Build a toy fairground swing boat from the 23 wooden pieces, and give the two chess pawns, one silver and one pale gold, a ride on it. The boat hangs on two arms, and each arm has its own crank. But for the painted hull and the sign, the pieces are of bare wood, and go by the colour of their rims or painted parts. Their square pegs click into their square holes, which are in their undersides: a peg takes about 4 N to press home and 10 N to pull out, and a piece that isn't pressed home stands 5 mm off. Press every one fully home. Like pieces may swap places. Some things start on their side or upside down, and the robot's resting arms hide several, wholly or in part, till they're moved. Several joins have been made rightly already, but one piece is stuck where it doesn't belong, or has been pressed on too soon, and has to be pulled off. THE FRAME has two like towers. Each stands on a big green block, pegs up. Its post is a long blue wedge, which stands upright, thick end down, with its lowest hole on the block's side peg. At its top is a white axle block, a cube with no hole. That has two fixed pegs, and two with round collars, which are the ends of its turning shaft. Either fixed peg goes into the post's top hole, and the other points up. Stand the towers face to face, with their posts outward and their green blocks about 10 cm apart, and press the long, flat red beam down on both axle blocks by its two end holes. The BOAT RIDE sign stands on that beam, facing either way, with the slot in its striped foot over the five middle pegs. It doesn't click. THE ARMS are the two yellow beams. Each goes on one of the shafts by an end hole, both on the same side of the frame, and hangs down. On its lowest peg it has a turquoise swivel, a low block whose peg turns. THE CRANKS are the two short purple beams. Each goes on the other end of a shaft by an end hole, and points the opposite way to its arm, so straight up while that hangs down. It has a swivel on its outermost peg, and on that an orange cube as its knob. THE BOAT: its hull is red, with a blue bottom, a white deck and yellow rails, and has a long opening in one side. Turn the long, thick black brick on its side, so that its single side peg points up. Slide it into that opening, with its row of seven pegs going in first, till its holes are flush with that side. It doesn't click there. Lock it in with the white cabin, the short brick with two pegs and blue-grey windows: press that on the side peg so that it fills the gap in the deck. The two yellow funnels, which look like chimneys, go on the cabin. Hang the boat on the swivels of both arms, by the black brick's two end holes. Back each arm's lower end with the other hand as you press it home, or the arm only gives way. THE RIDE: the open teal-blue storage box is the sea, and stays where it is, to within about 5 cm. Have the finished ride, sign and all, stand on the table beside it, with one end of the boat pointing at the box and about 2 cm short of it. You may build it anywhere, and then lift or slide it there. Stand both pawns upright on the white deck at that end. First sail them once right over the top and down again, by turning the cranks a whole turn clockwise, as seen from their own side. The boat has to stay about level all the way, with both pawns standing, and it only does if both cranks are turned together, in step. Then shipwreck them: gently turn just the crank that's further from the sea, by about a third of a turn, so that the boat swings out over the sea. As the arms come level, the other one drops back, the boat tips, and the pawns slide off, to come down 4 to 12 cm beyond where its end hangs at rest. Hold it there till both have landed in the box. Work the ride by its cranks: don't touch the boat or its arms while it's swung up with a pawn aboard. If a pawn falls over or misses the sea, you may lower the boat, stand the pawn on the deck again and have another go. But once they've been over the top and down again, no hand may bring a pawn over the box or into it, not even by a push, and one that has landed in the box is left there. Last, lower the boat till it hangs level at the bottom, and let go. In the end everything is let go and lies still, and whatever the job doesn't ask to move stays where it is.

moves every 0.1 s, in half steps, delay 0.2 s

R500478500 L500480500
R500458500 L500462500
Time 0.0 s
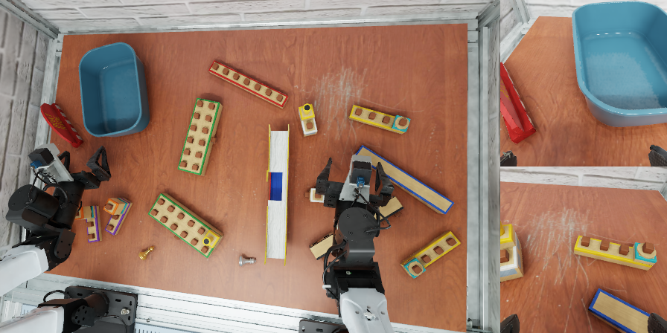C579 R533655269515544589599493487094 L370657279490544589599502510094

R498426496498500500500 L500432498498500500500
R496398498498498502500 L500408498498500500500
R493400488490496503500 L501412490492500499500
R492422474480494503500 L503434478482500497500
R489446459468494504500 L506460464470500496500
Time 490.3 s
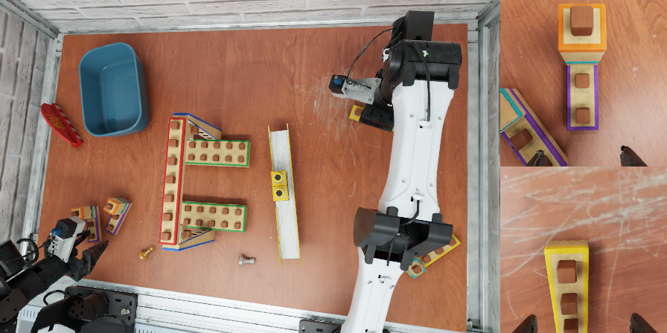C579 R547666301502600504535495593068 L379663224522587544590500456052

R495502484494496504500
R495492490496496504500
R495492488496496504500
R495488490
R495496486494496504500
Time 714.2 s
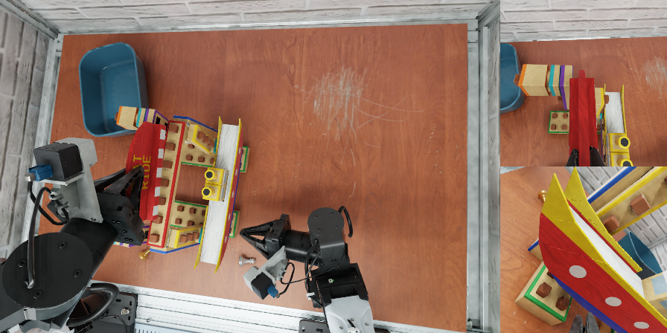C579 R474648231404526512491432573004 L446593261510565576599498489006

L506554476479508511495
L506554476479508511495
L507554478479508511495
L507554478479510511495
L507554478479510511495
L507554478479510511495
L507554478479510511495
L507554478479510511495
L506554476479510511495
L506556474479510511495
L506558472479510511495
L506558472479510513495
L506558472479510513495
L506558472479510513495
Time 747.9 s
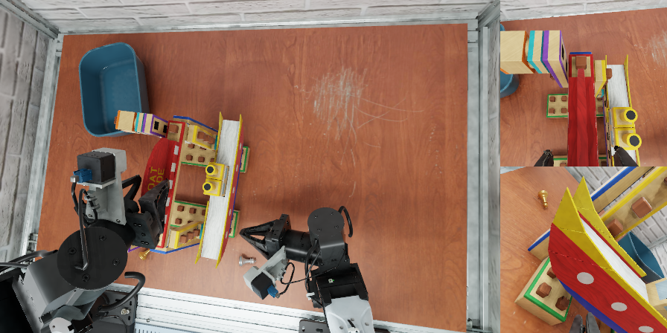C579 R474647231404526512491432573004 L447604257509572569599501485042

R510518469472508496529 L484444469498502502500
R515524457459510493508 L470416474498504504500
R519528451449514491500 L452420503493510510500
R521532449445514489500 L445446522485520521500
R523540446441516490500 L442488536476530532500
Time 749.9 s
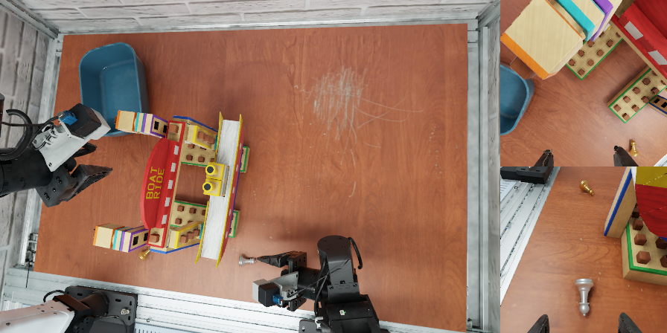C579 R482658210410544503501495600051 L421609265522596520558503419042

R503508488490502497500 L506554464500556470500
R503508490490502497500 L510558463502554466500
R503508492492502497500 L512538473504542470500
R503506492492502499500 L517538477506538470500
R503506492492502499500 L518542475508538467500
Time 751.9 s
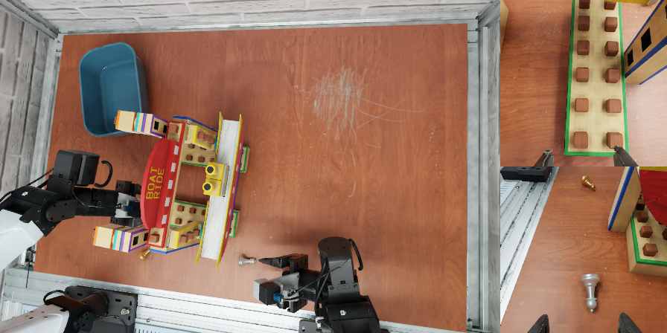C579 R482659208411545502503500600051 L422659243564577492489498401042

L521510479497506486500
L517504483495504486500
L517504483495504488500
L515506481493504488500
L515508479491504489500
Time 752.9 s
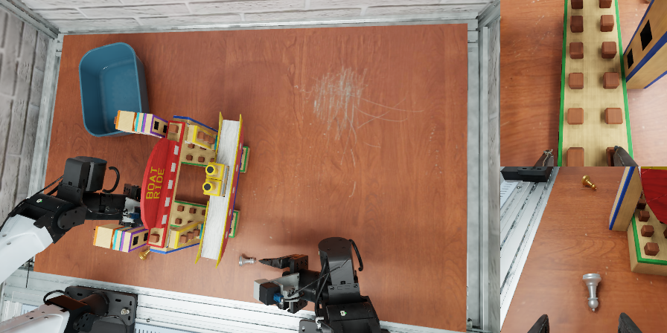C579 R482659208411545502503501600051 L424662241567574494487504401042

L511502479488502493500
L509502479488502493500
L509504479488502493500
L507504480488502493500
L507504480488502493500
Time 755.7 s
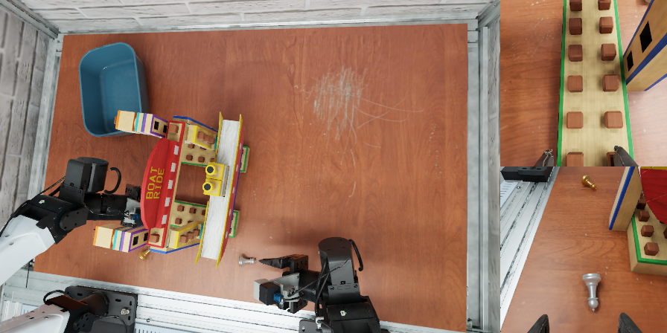C579 R482659208411545502503501600051 L425663241568573494486505401051

L503500484488500495513
L508500495492500495507
L514508493492500495500
L523516490492502495500
L529524488490500495500
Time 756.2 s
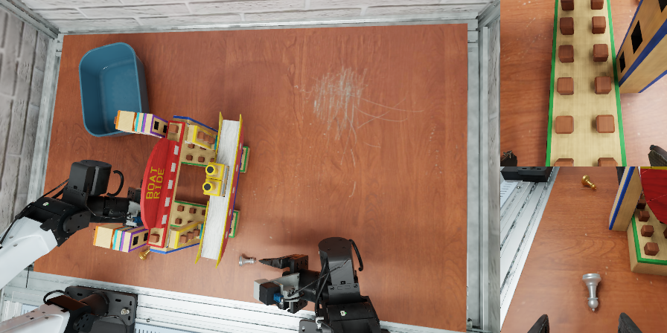C579 R482659208411545502503501600051 L426664239568573493485503401093

L527524484490500495500
L521524485488498497500
L517522487488498497500
L517520487490498497500
L515520483490500497500
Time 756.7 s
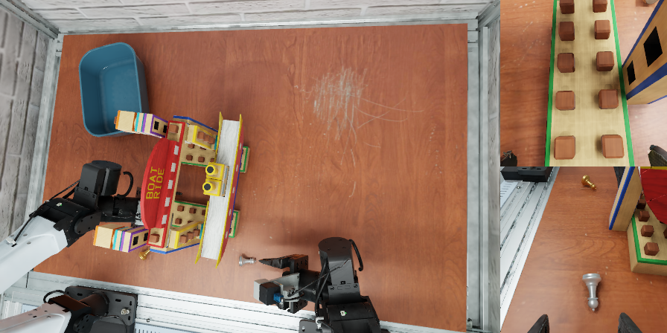C579 R482659208411545502503501600051 L430667239568572492485504401093

L513520483488500499500
L511518485488500499500
L509518485488498499500
L507514486490498499500
L505512486490498499500
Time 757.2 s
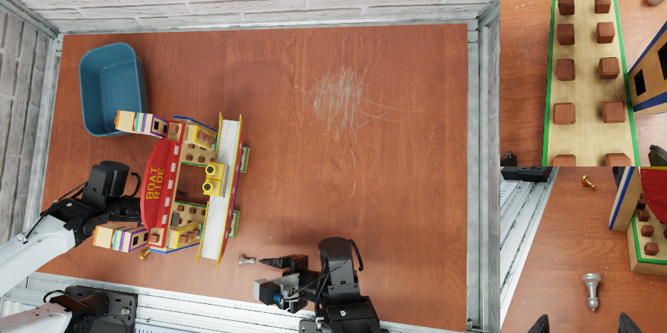C579 R482659208411545502503501600051 L432669239569572492485504401093

L503512484488500499500
L503512484488500499500
L501512482488500499500
L501510484488500499500
L501510484488500499500
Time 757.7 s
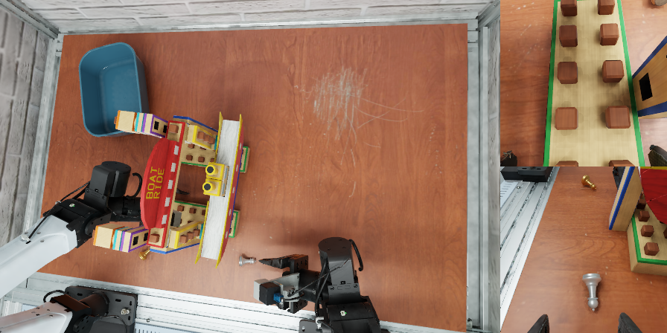C579 R482659208411545502503501600051 L433670239569572493485504401093

L501510482488500499500
L501510482488500499500
L501510482488500499500
L501510482488500501500
L501510482488500501500
L501508482490500499500
L499508484490500499500
L499506486490500499500
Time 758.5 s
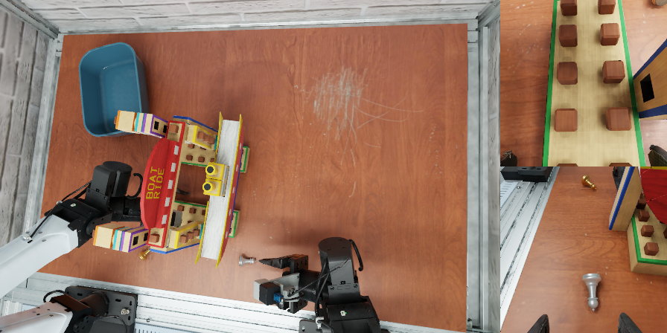C579 R482659208411545502503501600051 L433670239569572492485504401093

L501504488492500499500
L501504488492500499500
L501504488492500499500
L501504488492502499500
L501504488492502499500
L501504488492502499500
L501502490494502498500
L501500490494502498500
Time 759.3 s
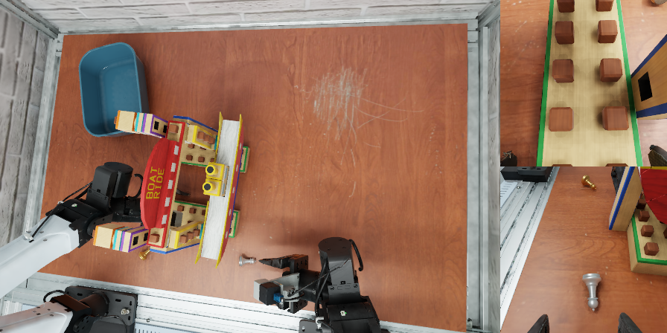C579 R482659208411545502503501600051 L433671238569572492486502401093

L501500490494502498500
L501500490494502498500
L501500490494502498500
L501500490494502498500
L501500492
L502498494
L504498498
L504496500
L504496502
L504496502500500498460
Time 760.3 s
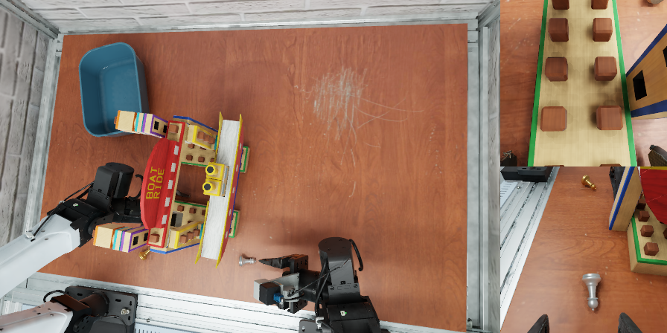C579 R482659208411545502503501600051 L433672237569572490486500401093

L504496502500500498460
L504496502500500498460
L504496500500500498460
L504496500500500498460
L504496500500500498460
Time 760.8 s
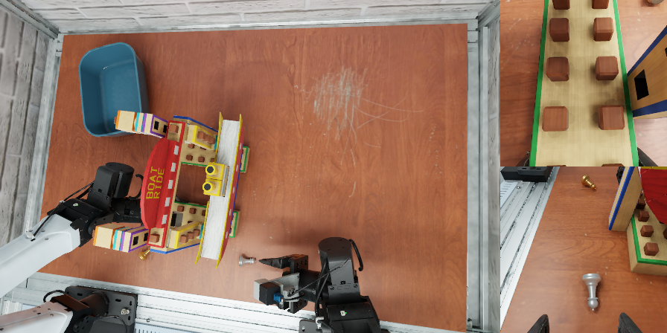C579 R482659208411545502503501600051 L433672237569572490486500401063

L502496500
L502496500
L502496500
L504496500
L504496500
L502496500
L502496500
L502496500
L502496500
L502496500
L504496500
L504496500
L502496500
L502496500
L502496500
L502496500
L504496500
L502496500
L502496500
L502496500
L502496500
L502496500
L502496500
L502496500
L502496500
L506492502502502496490
L508488503502502494490
L510482505503502492490
L515476509503502488490
L517474517505496490490
L518472523507490490490
L522470527507482490490
L524470533509476489490
L526468536509472489490
L529468540511470489490
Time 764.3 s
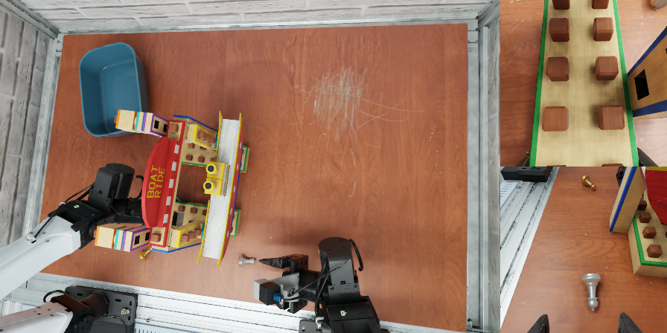C579 R482659208411545502503501600051 L434671237569572492489499401064

L529466544511468489490
L531466546513466489490
L529464552513466489490
L530464556515464491490
L530464560517462489490
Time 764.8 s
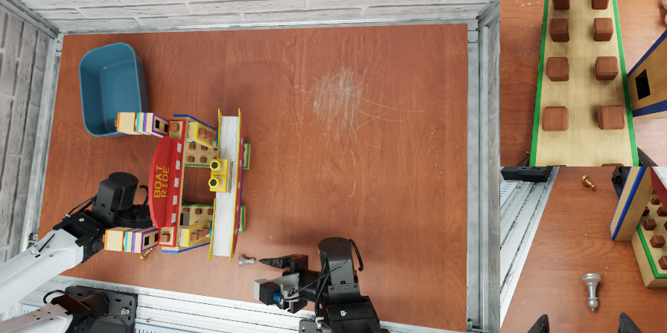C579 R482659208411545502503501600051 L438671236570572499500498400064

L528462562517460489490
L526460566517458489490
L526458568517456489490
L525458573517454489490
L523458575519454489490
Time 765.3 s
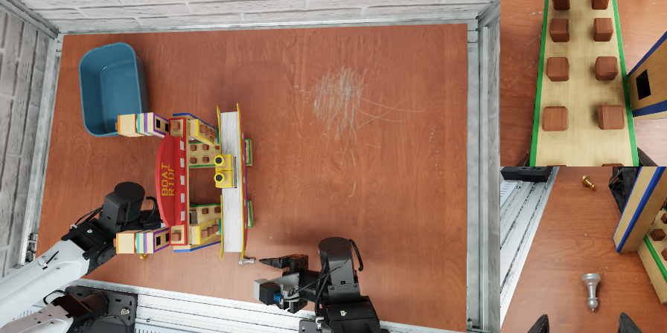C579 R482659208411545502503501600051 L442671236569572506511498401064

L521456577519452487490
L521454579519450487490
L521454581519448487490
L521452583519448487490
L521452583519448485490
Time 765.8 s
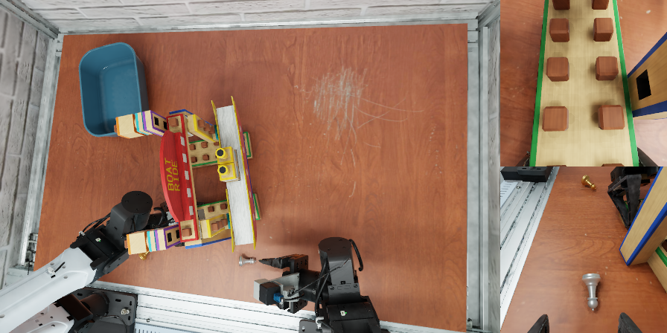C579 R482659208411545502503501600051 L447671237568572514523497403064

L521452585521448485490
L521452585521446483490
L524450587521446483490
L524450589521446483490
L526450589521448483490
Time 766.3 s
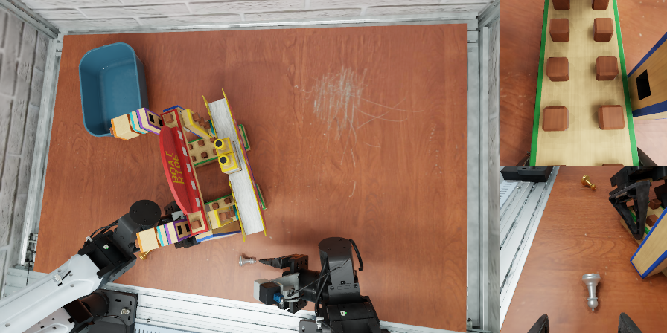C579 R482659208411545502503501600051 L450671238565573523537497407064

L526448591521446481490
L528448592521446481490
L528446592521444481490
L526444593521444481490
L526444595521444481490
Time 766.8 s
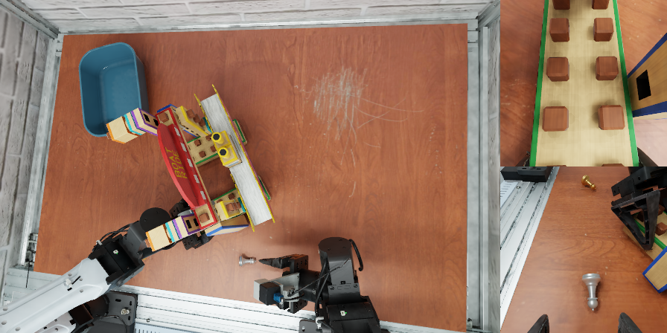C579 R482659208411545502503501600051 L454671240561573531549497413064

L524444595521444479490
L522444593521446479490
L520442591521446481490
L516442589521450481490
L516442587521450481490
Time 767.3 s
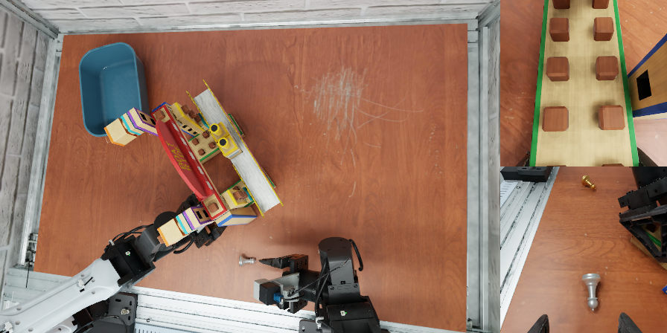C579 R482659208411545502503501600051 L458671242556573539560497420064

L516442587521448479490
L514442587521450479490
L509442584523454480490
L503442580523458480490
L501444576523462480490
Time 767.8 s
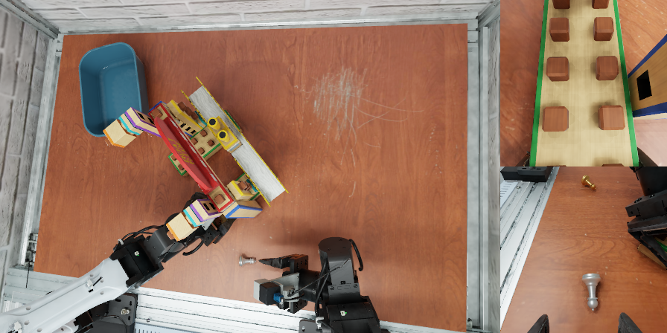C579 R482659208411545502503501600051 L461671245552573544567496426064

L501444576523462480490
L501444576523464480490
L501444576523464480490
L501444576523464480490
L501444576523464480490
L501444576523464480490
L501444574523464482490
L500446568523468482490
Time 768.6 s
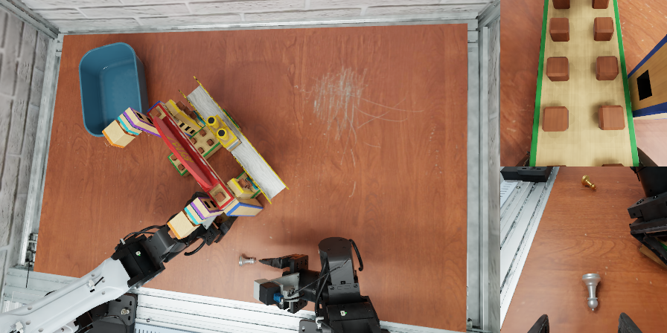C579 R482659208411545502503501600051 L462671245551573545569496428064

L502448560523474484490
L503452552523482488490
L507454548523486488490
L507454546523486488490
L507454546523486488490
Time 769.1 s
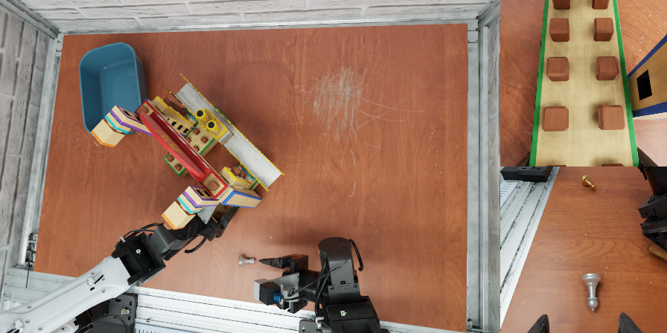C579 R482659208411545502503501600051 L461670249549572549575494434064

L513454551523480488490
L518452557523474488490
L522452561523468488490
L524454557521466489490
L521456553521466491490
L521456553522466493490
L519456553520464493490
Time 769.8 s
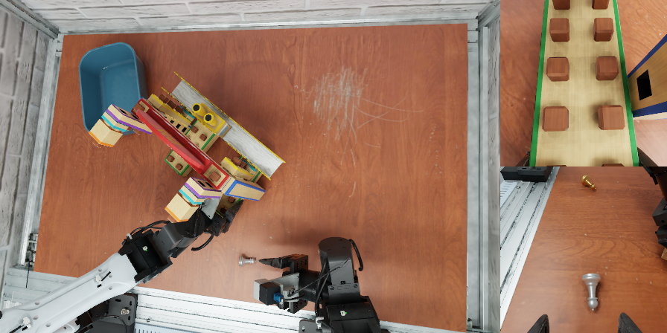C579 R482659208411545502503501600051 L463669252546571553580493440064

L517456553520464493490
L517456553522464493490
L515456551522464493490
L513458551522464495490
L513458549520464495490
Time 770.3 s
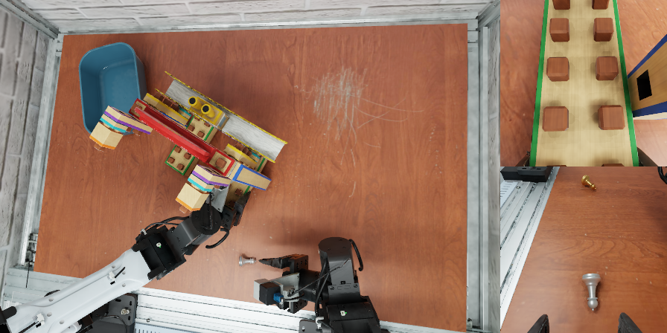C579 R482659208411545502503501600051 L467669256539571559587492452064

L513458549522464495490
L513458547522464495490
L511458547522464497490
L509460546520464497490
L511460545520466497490
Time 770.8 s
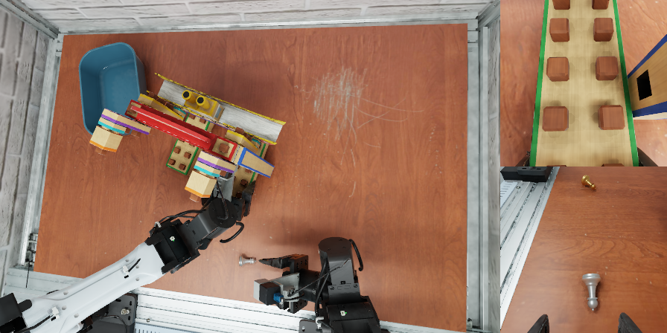C579 R482659208411545502503501600051 L470669261530571563594492466064

L511460543520466497490
L509460542520466499490
L509462540520466499490
L507462540520466499490
L506462538520466501490
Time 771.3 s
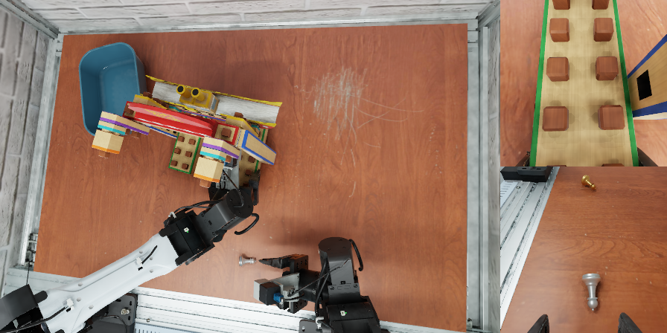C579 R482659208411545502503501600051 L472668267519572567598491481064

L506462538520466501490
L504462538520466501490
L502462536520466503490
L500462536520466503490
L499458546522468503490
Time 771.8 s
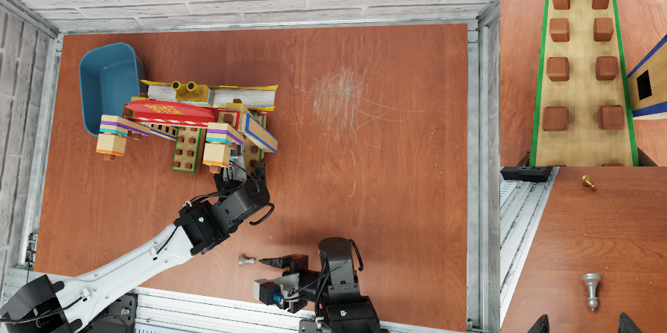C579 R482659208411545502503501600051 L475668273510572568599491495064

L498452556524470504490
L492450567524478506490
L487448577527486508490
L483444577527492508490
L483444577527498508490
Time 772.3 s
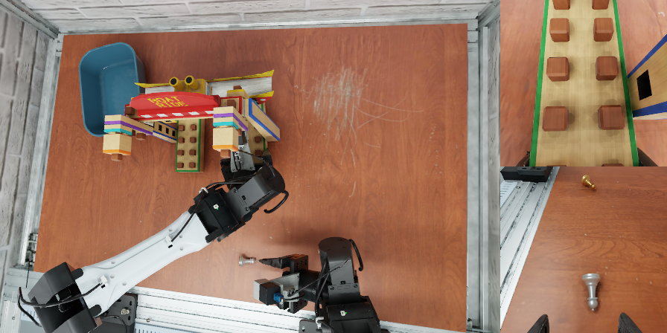C579 R482659208411545502503501600051 L477668279503573568599490507064

L490446559527500508490
L497454542525502508490
L501474520517504511490
L503486510513506513490
L502494504511506513490
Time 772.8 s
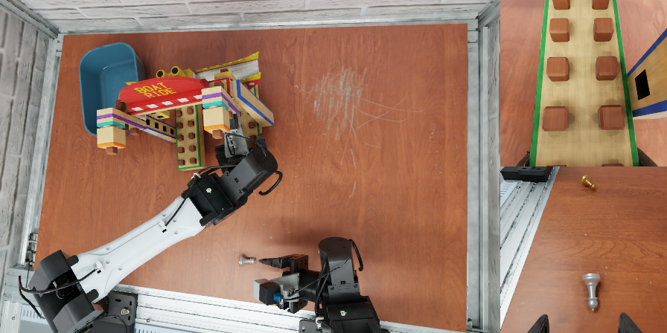C579 R482659208411545502503501600051 L474666286501571570599489509064

L500500500509506515490
L500502498509506515490
L500504496507506516490
L500504496507506514490
L500506496507506514490
